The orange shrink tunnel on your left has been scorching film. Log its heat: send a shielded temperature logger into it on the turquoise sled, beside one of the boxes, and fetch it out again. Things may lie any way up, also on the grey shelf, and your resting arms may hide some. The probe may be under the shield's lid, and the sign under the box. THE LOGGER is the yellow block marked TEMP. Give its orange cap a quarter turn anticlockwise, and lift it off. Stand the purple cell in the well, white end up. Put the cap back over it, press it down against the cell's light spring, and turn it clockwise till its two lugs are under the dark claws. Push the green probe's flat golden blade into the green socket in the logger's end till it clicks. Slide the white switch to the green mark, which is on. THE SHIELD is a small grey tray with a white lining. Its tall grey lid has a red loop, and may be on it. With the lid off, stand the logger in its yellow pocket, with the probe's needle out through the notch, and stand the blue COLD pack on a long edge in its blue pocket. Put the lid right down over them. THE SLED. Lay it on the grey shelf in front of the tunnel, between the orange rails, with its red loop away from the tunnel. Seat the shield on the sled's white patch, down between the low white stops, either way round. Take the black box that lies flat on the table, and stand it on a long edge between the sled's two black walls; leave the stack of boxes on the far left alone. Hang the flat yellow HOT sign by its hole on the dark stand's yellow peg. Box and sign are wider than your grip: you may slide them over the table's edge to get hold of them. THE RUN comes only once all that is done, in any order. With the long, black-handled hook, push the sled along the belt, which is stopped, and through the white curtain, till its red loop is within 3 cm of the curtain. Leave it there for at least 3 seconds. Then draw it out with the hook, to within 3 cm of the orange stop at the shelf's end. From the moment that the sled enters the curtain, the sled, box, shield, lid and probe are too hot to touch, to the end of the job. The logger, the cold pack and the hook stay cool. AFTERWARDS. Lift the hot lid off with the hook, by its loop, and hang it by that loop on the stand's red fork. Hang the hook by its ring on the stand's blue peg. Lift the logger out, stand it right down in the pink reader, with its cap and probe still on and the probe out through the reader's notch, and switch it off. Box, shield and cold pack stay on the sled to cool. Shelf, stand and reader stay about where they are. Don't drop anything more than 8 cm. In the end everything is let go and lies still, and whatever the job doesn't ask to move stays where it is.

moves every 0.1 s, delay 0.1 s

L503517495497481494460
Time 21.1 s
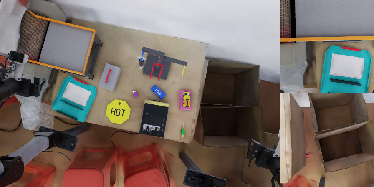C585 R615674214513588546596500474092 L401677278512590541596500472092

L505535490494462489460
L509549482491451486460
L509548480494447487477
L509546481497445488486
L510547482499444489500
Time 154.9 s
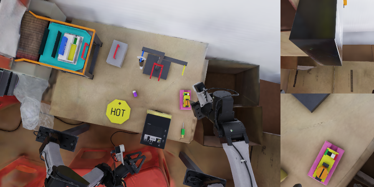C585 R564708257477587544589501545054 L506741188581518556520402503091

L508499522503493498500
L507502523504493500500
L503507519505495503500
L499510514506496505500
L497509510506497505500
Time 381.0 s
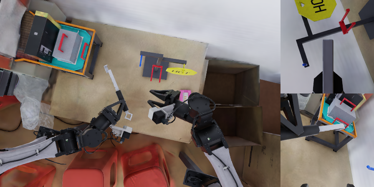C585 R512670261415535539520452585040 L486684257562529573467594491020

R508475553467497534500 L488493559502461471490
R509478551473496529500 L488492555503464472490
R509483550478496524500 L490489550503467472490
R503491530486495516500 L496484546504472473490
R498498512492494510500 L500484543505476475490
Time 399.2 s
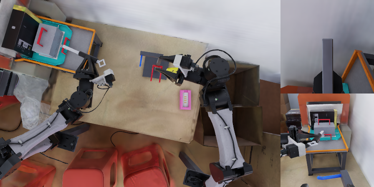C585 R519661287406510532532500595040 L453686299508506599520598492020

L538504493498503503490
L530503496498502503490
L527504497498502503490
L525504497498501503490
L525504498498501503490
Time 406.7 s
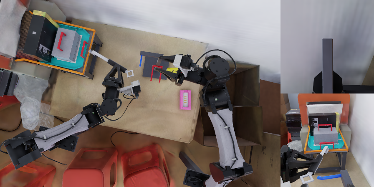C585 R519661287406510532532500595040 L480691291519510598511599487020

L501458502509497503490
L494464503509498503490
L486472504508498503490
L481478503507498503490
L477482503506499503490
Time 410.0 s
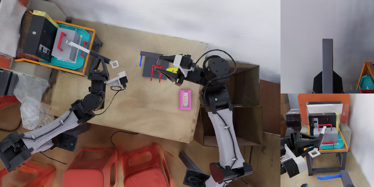C585 R519661287406510532532500595040 L464682299508500600498600500020

L487501506500496500490
L488501505500497500490
L489500505500497500490
L490499504
L491497504500497499490
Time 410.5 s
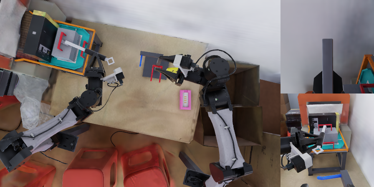C585 R519661287406510532532500595040 L459684302503501600497600499020

L491497504
L493498503
L495498502
L498498500
L499499499
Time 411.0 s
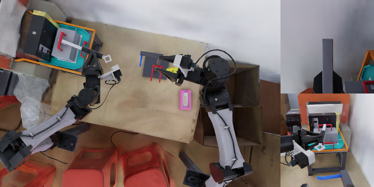C585 R519661287406510532532500595040 L456683303501501600498600499020

L499499499
L499499499
hold
hold
hold
hold
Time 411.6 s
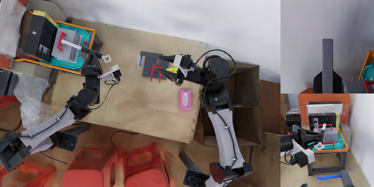C585 R519661287406510532532500595040 L456683303501500600498600500020

hold
L500500499499499501490
L500498499498499502490
L500495499498499502490
L500491499
L501488499
L502485500
L503481500
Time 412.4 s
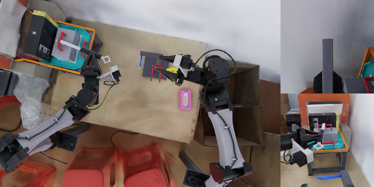C585 R519661287406510532532500595040 L455682302501502600496600498020

L504477500500499500490
L503474500
L503474500
L502474500
L502474500
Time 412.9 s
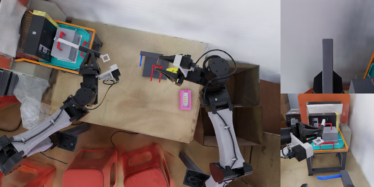C585 R519661287406510532532500595040 L456677303501503600496600497020

L502472500
L502471499
L502468499502500498490
L502466499503499497490
L502472499503499498490
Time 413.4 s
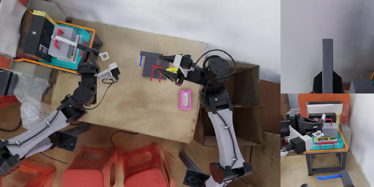C585 R519661287406510532532500595040 L456671303501503600496600497020

L502478499
L501485499
L501486499
L501485499
L501485499
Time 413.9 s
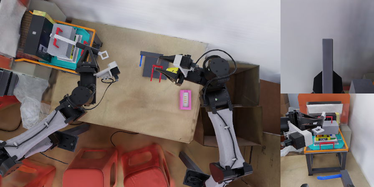C585 R519661287406510532532500595040 L456668303501502600497600498020

L501487499
L500491499
L499497499
hold
hold
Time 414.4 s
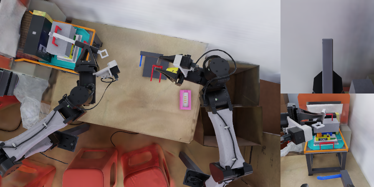C585 R519661287406510532532500595040 L456665303501500600498600500020

hold
hold
hold
hold
hold
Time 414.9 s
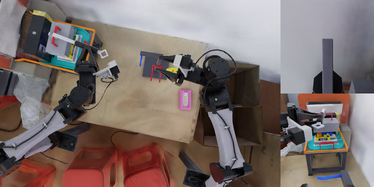C585 R519661287406510532532500595040 L456665303500501600498600499020

hold
R505501489501499498500 L502498488
R509502478502499497500 L504497476499499501490
R514504467501498497500 L508495467499500501490
R516501462502498497500 L508496465498500501490
R520500463503498497500 L508500467498501501490
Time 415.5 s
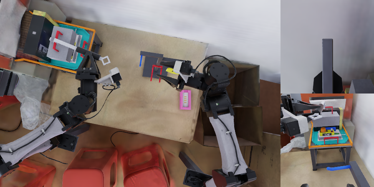C585 R520664281406513531532501595040 L459661295502499600499600501020

R521504464503498497500 L510502467498502502490
R520512467502497497500 L512504465498506501490
R519518468501496497500 L515505463498509501490
R513515477500496498500 L510509475498507502490
R512518480500496499500 L511515475498509503490
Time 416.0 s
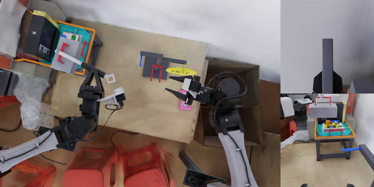C585 R528666269407517533533498594040 L465655279512498599501600502020

R513520481500495499500 L514522472498511504490
R512519482500495499500 L514524474498511505490
R513520486501496499500 L516523469498515505490
R513524485500496499500 L515522467498517505490
R510520486500495499500 L513522474498514505490
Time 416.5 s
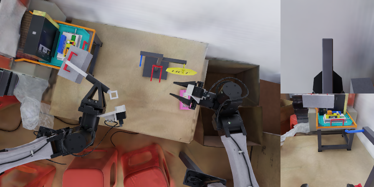C585 R533674265408520533533498594040 L468655267525498597502600502020

R511522489500495499500 L517523471499517505490
R512526490500495499500 L521525467499519505490
R509525489498495500500 L520526473499517506490
R511530489497496500500 L521521469499519504490
R511532490497495500500 L521520466500521503490
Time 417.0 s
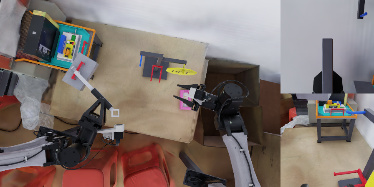C585 R537682264408523533533495594040 L472657255542498591503600501020

R509528490497496500500 L518521472500517504490
R510531491497496500500 L522521467500520503490
R511538491496495500500 L523520465500522502490
R513545490495495500500 L526524459500526502490
R515549491494495500500 L528524457501528500490
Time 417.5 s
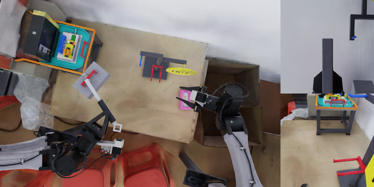C585 R542689263409526534533493594040 L476659244559498581502600501020

R515554490493495500500 L529526461501528499490
R514553489492495500500 L529527462501529498490
R514552488493495500500 L529528466501529498490
R514551487493495501500 L529527467501529497490
R514550488492496502500 L529529469501529496490
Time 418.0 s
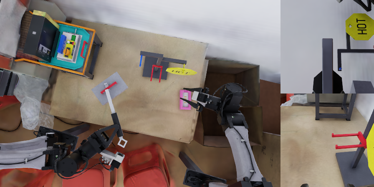C585 R549704262411531533532492594040 L484668232580499560501600501020

R514549488491497503500 L530531470502529496490
R508537488492497504500 L530536473502529497490
R502525488493497505500 L529536473502529497490
R498516489494496505500 L527534474502529496490
R497513490494496505500 L526531474502529495490
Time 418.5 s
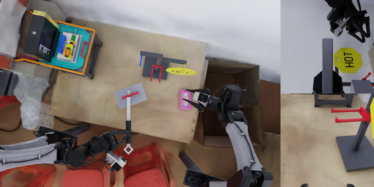C585 R554715262412534533533494594040 L493680224594499534501600501020

R497512490494496505500 L523533481502527496490
R497512490493497506500 L520534486502524496490
R498510491494497505500 L515531495502519496490
R499506493495498504500 L511528500502516496490
R500503495497499502500 L506523504501513495490
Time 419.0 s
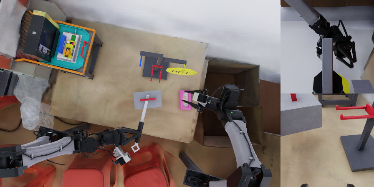C585 R553717260410533529530498595040 L502695222599502512498600501020

R500501498 L504519505501510495490
L502517503501509496490
L500511499501508497490
L499509500501506497490
L498509502501504498490
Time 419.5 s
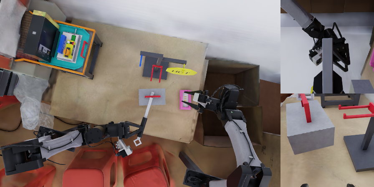C585 R553717260409532528529500596040 L505701226600501506499600501020

L499511504500503498490
L499513505
L499512505500503499490
L499511505500503499490
L499509504500503499490
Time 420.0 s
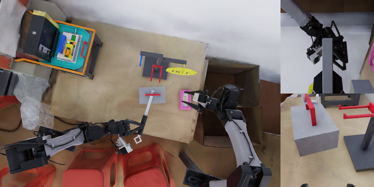C585 R553717260409532528529500596040 L505703229600501506499600501020

L500508502500503499490
L500507500500503498490
L500505499500504498490
L500504499501504498490
L499503499501503498490
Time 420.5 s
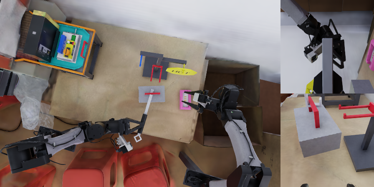C585 R553717259409532528529500596040 L505705230600502507498600501020

L499503499501503498490
L499503498500503498490
L499501498500502498490
L499499498
L498500499
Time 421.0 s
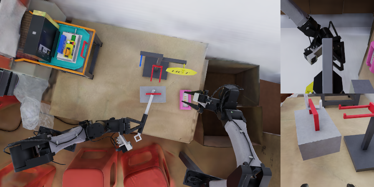C585 R553717259409532528529500596040 L505705230600501504499600501020

L498502500
L498504500
L498505500
L499506501
L499505501
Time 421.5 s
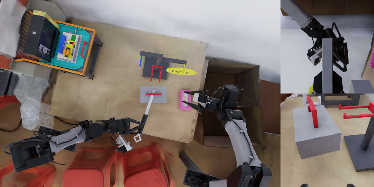C585 R553717259409532528529500596040 L505704229600499503501600502020

L500503501
L500503501
L500502501
L500503501
L498503502500504501490
L497503503500507501490
L496503505500509501490
L496502505500510501490
